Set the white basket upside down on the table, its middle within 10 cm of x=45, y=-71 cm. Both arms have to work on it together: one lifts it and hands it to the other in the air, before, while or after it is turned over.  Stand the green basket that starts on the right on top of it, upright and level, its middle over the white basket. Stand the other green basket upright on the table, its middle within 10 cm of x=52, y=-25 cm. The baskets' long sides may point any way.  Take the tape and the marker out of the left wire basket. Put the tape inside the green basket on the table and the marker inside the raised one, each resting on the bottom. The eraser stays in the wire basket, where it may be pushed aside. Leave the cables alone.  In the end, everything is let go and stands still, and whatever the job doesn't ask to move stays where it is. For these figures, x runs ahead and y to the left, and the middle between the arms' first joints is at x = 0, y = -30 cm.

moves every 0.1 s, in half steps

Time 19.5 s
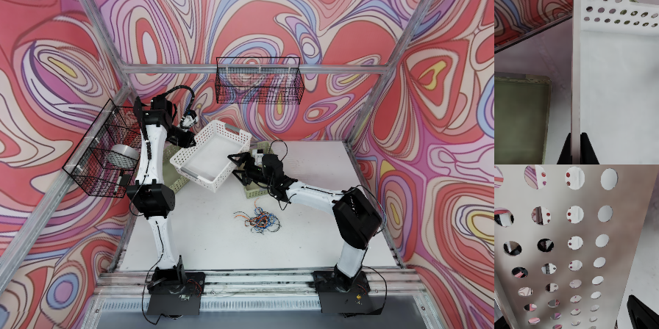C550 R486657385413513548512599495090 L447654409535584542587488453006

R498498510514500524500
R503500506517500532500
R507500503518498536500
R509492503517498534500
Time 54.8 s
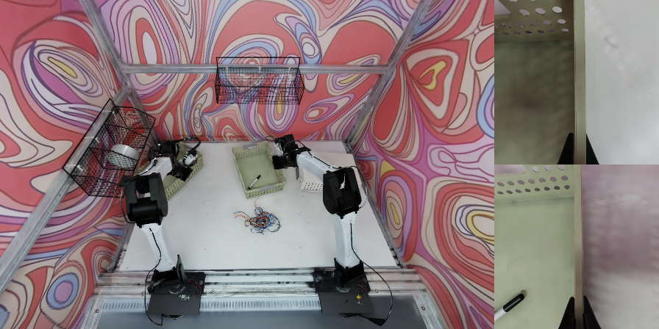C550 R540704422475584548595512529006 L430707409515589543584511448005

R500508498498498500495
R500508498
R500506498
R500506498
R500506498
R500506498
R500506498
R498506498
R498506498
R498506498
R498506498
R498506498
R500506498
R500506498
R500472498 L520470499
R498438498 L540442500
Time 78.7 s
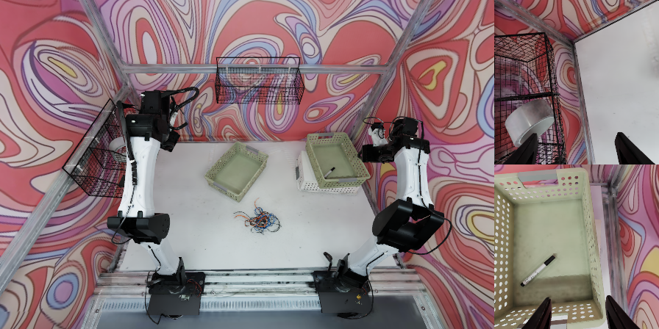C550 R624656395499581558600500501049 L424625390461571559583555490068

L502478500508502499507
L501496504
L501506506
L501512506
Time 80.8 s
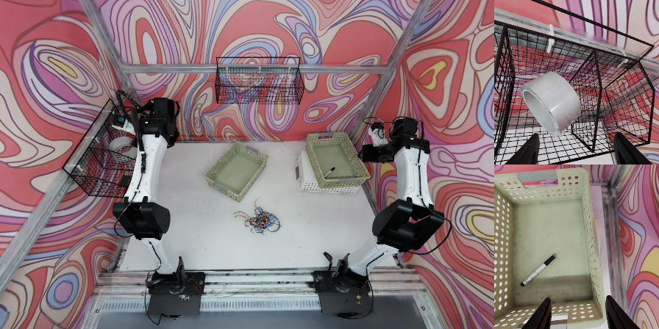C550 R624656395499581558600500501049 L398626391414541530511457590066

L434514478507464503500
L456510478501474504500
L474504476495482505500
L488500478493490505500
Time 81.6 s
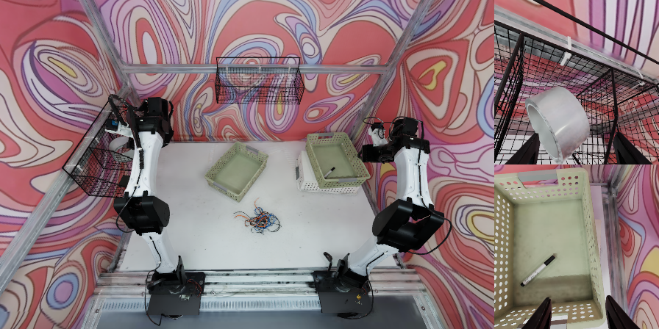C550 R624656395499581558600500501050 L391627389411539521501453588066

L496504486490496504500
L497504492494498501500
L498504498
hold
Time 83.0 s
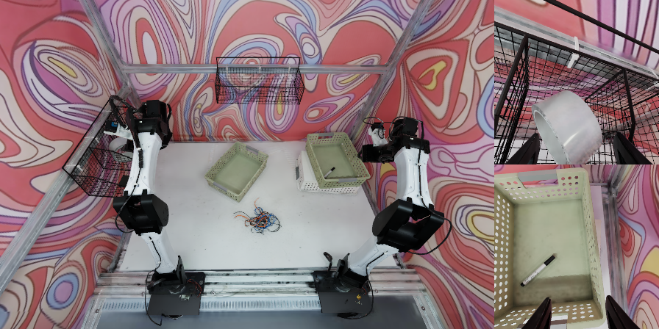C550 R624656395499581558600500501050 L388631388410540517499460591066

L481498511500520490500
L490484514502524490495
L494484513502526488495
L494488513500526486500
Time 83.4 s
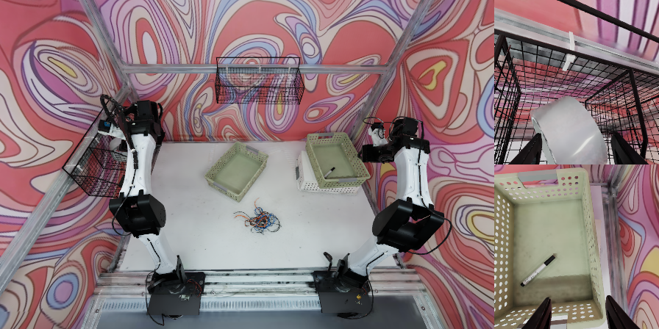C550 R624656395499581558600500501050 L384632390413545522503462593061

L494492515498526486500
L489486510498520490500
L483478505497516496500
L492484501492512501494
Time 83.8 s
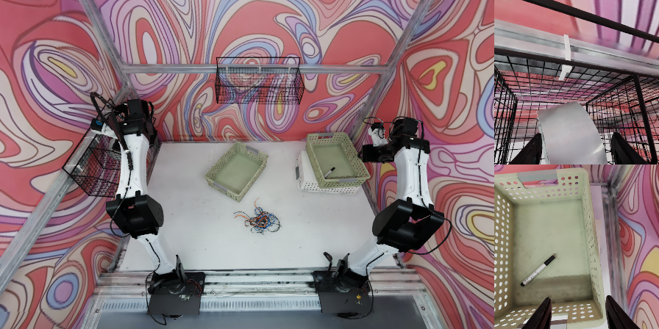C550 R624656395499581558600500501050 L380632389417549524507465594060

L502496502486510504494
L512506502481510505494
L514512500477508508500
L514514502477506508500
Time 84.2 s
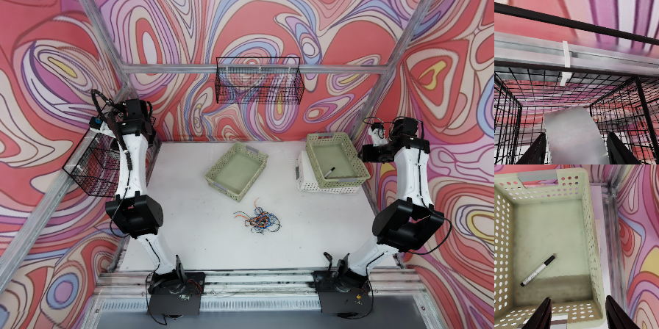C550 R624656395499581558600500501050 L380632389416549523509471595053

L515520506477506506500
L513520504482504503500
L509520505484504500500
L509520503488506500500
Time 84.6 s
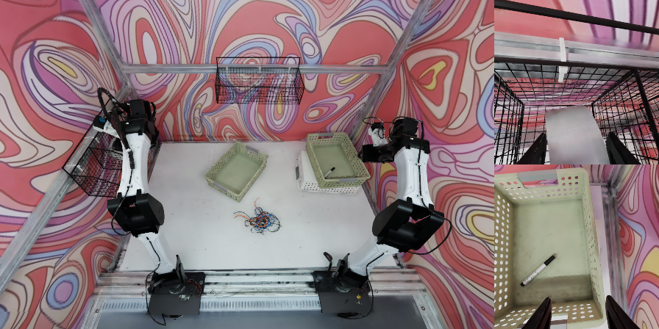C550 R624656395499581558600500501050 L380633389415548520510477597053

L509514503490506500500
L509508503494504501500
L509502503
L509502503
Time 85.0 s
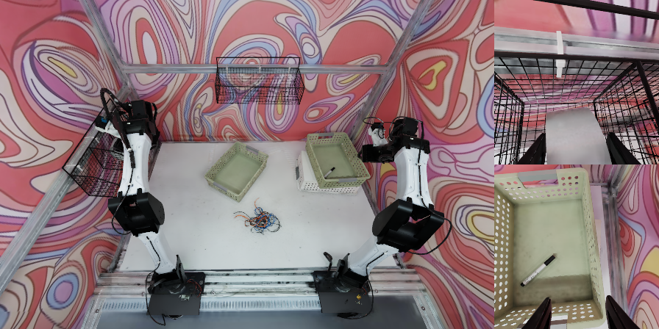C550 R624656395499581558600500501050 L381634389415549520511479597053

L506502501
hold
hold
L500496498
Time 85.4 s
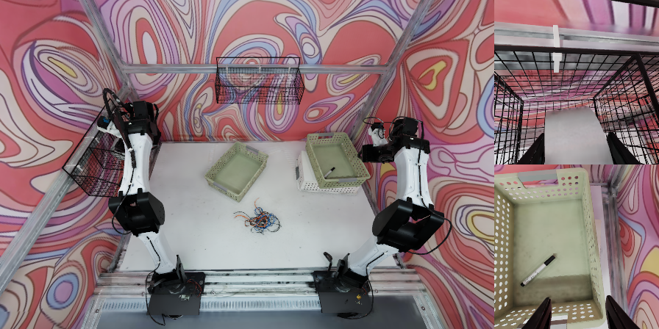C550 R624656395499581558600500501050 L382635390415549520512481597053

L500494498
L500494498
L500494498
L500494498
L500494498
L500492498
L500492498
L499498496496500501500
L501504492488498500500
L501506494484498500500
L501508494480498501500
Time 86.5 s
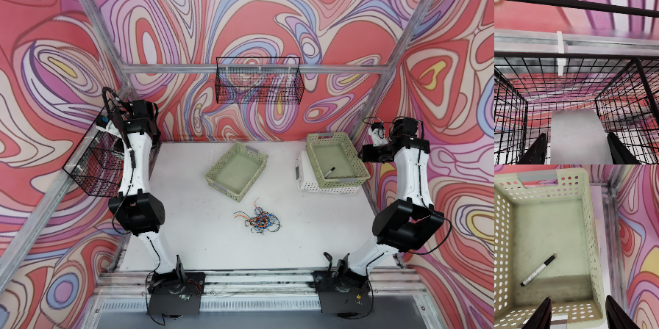C550 R624656395499581558600500501050 L382633388415549519512482598053

L500522500476498500500
L500534502471498498500
L501532506473500498500
L501528508478500499500
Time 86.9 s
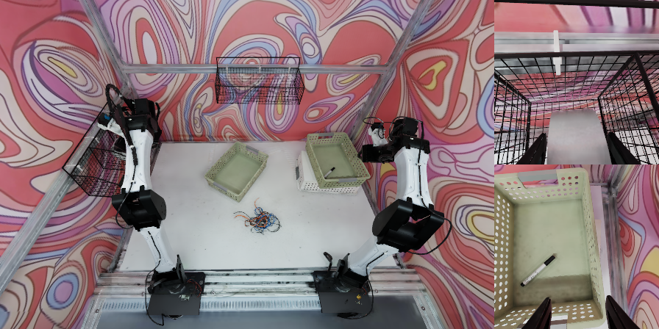C550 R624656395499581558600500501050 L382634389415550515511490599053

L501522506484500498500
L499520504486500500500
L498522502488500500475
L499522504490500500475
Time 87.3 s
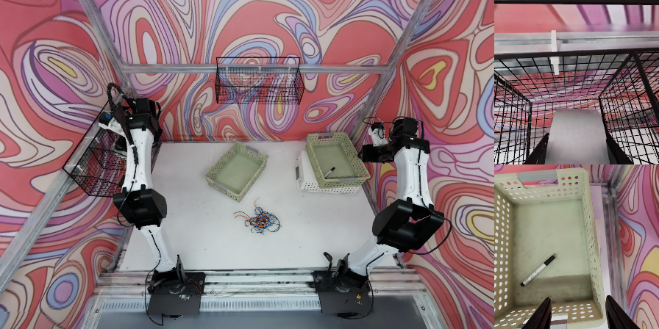C550 R624656395499581558600500501050 L382634389415550514511492599045

L499522504490500498484
L499522504490500498484
L499522504490500498484
L499520504491500497490
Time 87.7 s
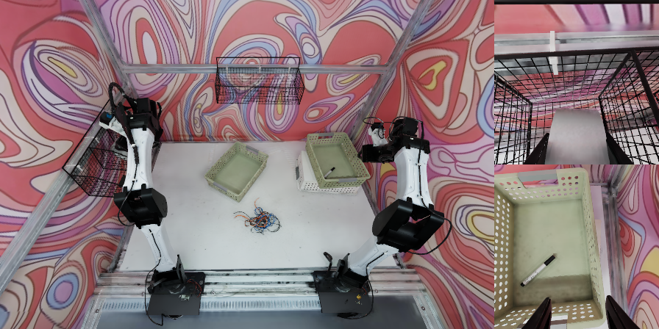C550 R624656395499581558600500501050 L382634389414549513511493599045

L499520504493500497490
L501520504493500497490
L503520504495502495490
L501520504495502495490
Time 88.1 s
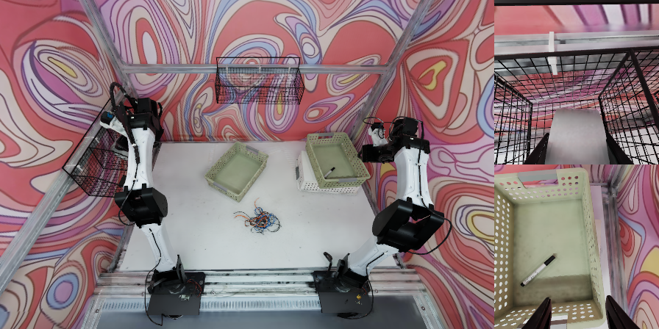C550 R624656395499581558600500501050 L382634390414549513511494599045

L501520504495502495490
L501520504495502495490
L501518504495502495490
L501518504495502495490
L501518504
L501516504
L501516506
L501516504
L501516504
L501516504
L501516504
L502500500503502495490
L501484496508502497490
L501468492514500498490
L502452488518500499490
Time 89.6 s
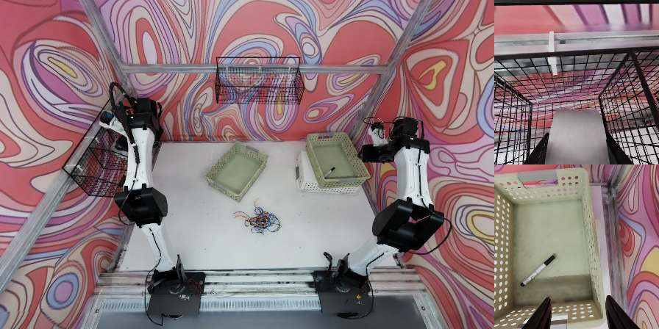C550 R624656395499581558600500501050 L382634389414550513511494599045

L507432483525502502490
L511414478529502506490
L518392473537504506490
L521372468544504507490
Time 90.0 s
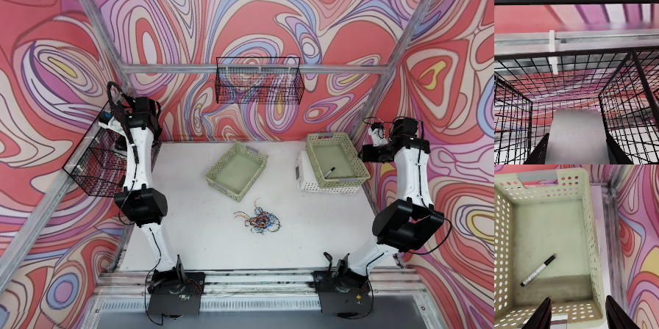C550 R624656395499581558600500501050 L383634389416552514512492599045

L535358464548508511490
L549350462549510513490
L565356464546514511490
L572366467544516511490
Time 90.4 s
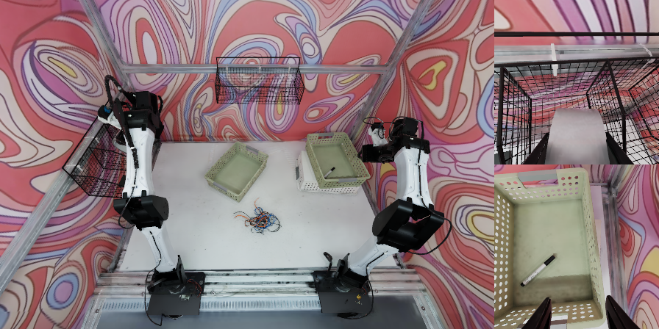C550 R624656395499581558600500501050 L390624389416549525519483597045

L587390472535524507490
L600408478527532504490
L615424500523546505490
L622434518519554505490
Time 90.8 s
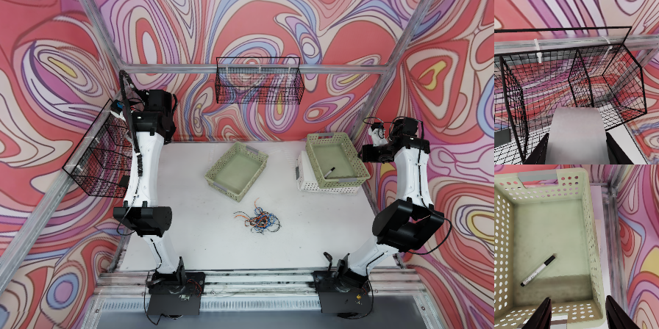C550 R624656395499581558600500501050 L406619389422548541537482591045

L625460525512564510490
L623468525512568514490
L622478518511570517490
L622470518516572514490
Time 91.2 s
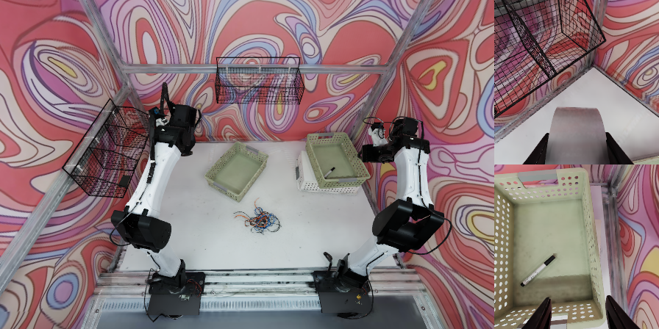C550 R624656395499581558600500501050 L428633394439555557568499573045

L625470523518574509490
L628476529517574505490
L629476535516574500490
L631478538513574494490
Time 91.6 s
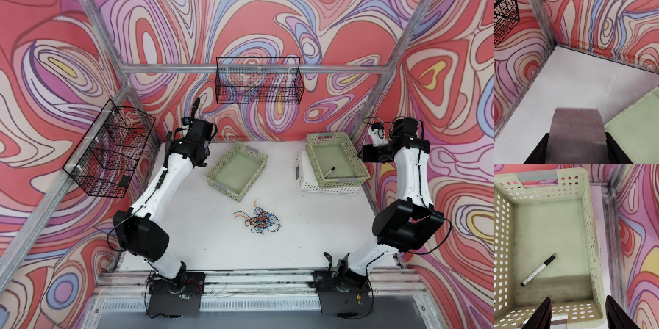C550 R624656395499581558600500501050 L448647397463563568591510540045

L628476543513572490490
L627482549510572486490
L630498555506572487490
L632506554504574487490
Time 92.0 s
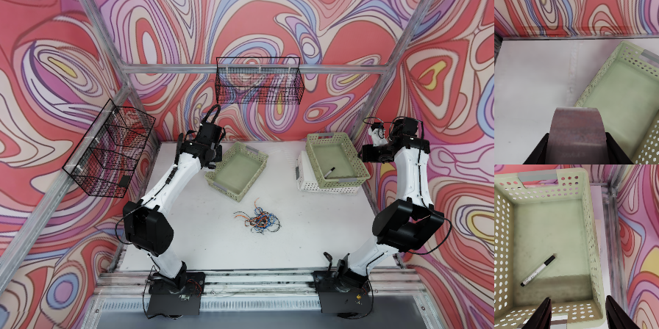C550 R624656395499581558600500501050 L466660401490575565600508505045

L632488567514570484490
L632464581523566480490
L614446594537548478490
L598444600543534479490
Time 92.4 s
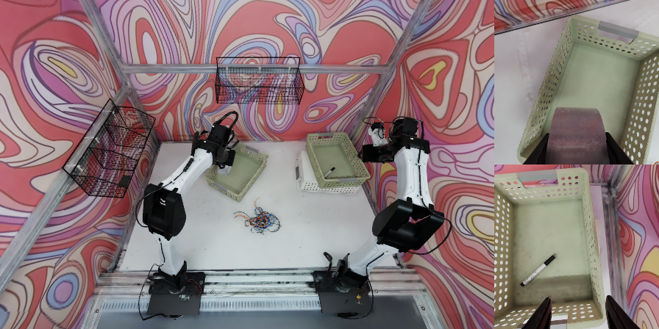C550 R624656395499581558600500501050 L482676408512582556597502477045

L574454588546520481490
L559462582546512483490
L545470570544506485490
L540482561541504488490
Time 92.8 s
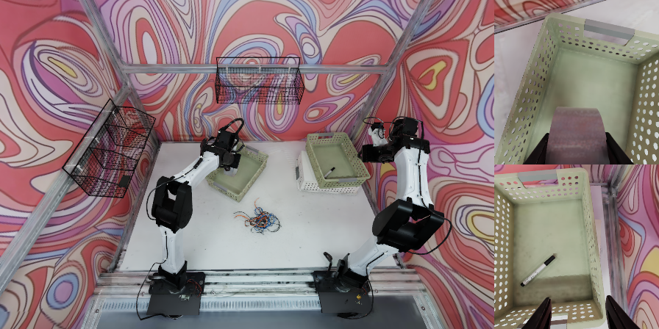C550 R624656395499581558600500501050 L487687414517581556596500471045

L534496549533502489490
L531502542529502491490
L528482540531502491490
L527464544533500489490
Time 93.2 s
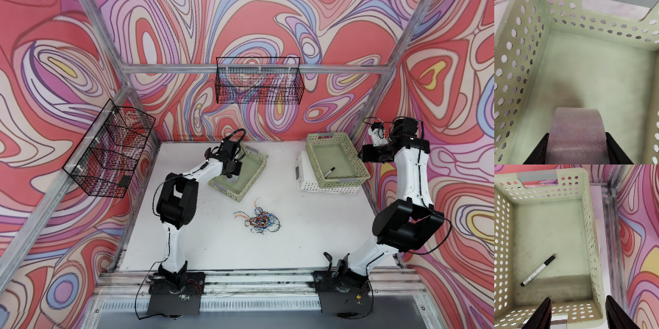C550 R624656395499581558600500501050 L488700414517582555596500470045

L522466535527500492490
L518484524519500495490
L515482520517500495490
L515482516516500496490
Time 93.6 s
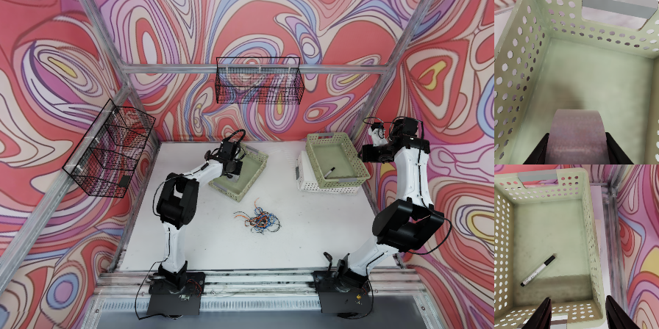C550 R624656395499581558600500501050 L489700416518579558596500471045

L514482514514500498521
L514482512512500498521
L512478512512500498516
L516450522519500495500
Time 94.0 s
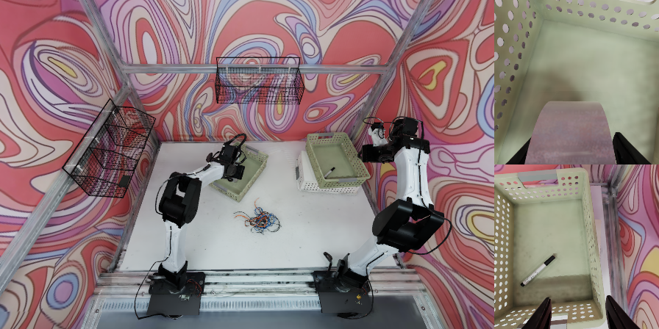C550 R624656395499581558600500501050 L489706414517582555595500470064

L514436528523500492500
L512438526521500493500
L508442523519500493500
L505448517516500496500
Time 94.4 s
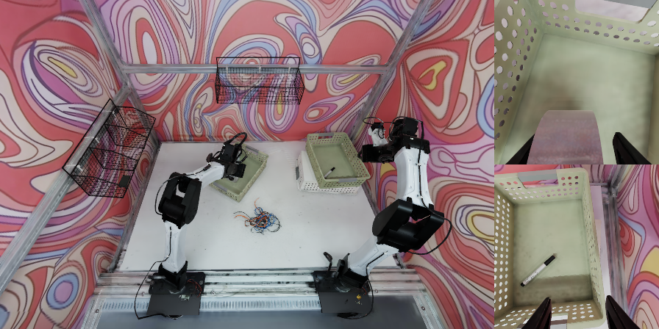C550 R624656395499581558600500501050 L491702416519578559595500469064

L502460514512500496500
L501478508506500499500
L499494504
hold
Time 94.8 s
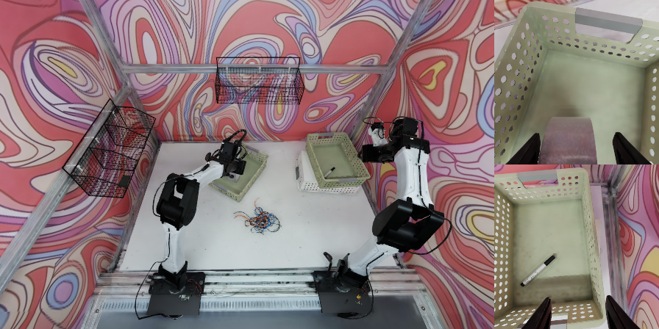C550 R624656395499581558600500501050 L491698417520575563595500469064

hold
L498504500
L498504498
L498506498
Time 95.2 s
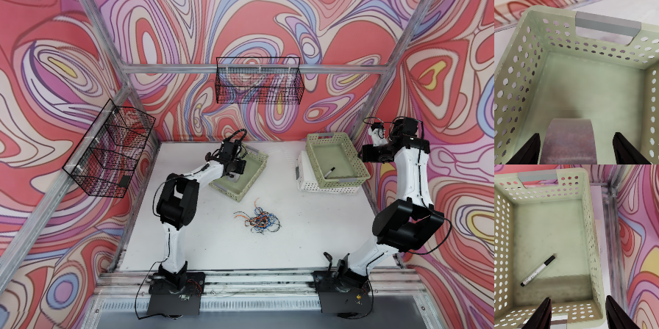C550 R624656395499581558600500501050 L491697418520575563595500469064

L497508496
L497508496
L497508496
L497508496
L501488496498500500509
L503472495498500500509
L503448493498500500514
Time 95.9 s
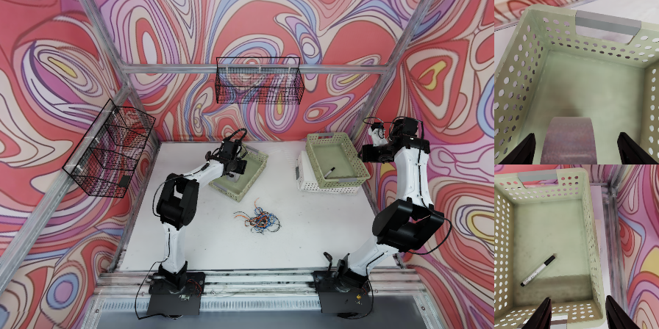C550 R624656395499581558600500501050 L491696417520576562595500469075

L503430491500500500510
L493406467500500500507
L483386444
L475386433
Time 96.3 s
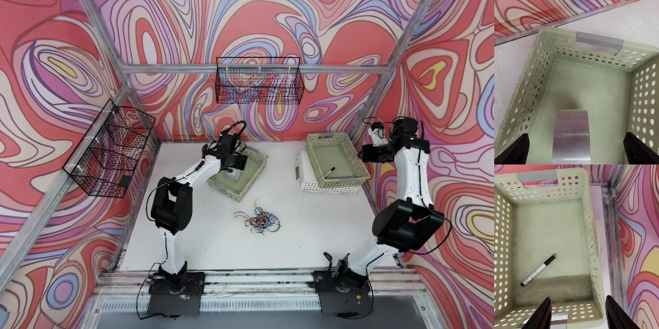C550 R624656395499581558600500501050 L490682414520575563595501469084

L473392433
L477426445
L483456454494500501500
L489486471492500503500
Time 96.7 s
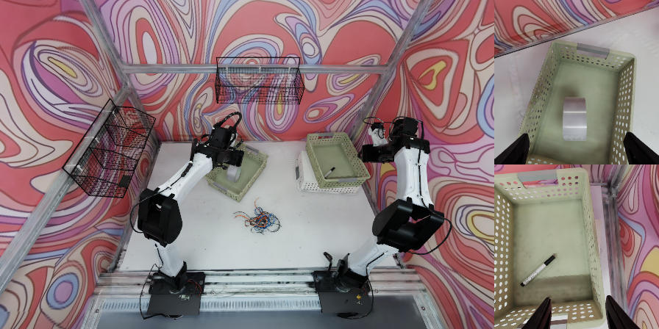C550 R624656395499581558600500501050 L487668407520574564595500469084

L493500483494500501500
L496500490
L499498494
L501498494
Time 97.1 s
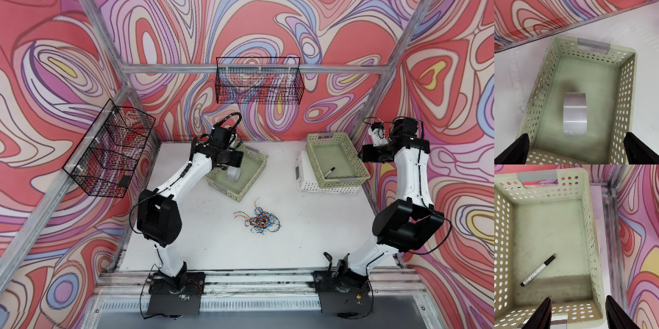C550 R624656395499581558600500501050 L486668405520575563595501469084

L501496496
L499496496
L499496496
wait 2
L502506500
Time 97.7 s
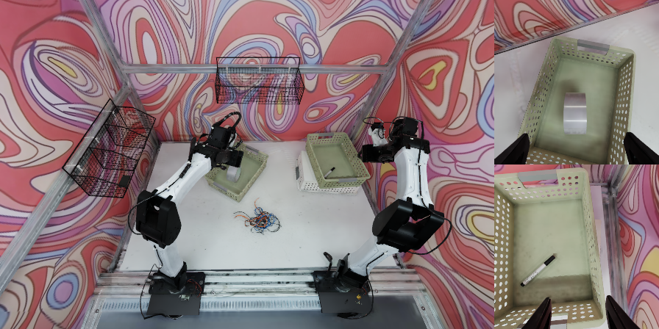C550 R624656395499581558600500501050 L486667405520575563595500469084

L502506500
L502506500
L500506500
L500506500
L500506500
L500506500
L500506500
L500504500
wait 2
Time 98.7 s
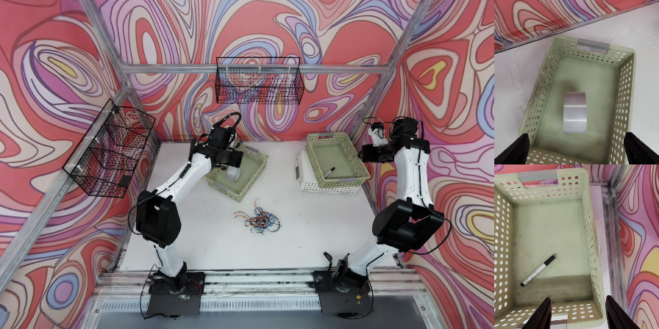C550 R624656395499581558600500501050 L486668405520575563595500469084

hold
hold
hold
hold
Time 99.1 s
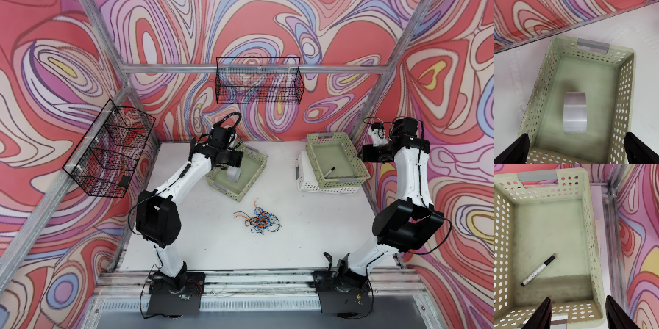C550 R624656395499581558600500501050 L486668405520575563595500469084

done
